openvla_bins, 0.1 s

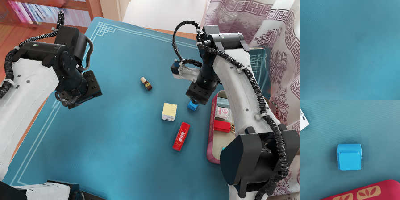R 166 -19 668, 0 41 91, 55 -76 34, 64. L -186 -7 603, 2 29 96, 90 -42 11, 50. Camera 699, 0 -42 -91

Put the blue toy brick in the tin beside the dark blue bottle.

127 128 135 131 127 128 170 128 128 128 128 128 128 135
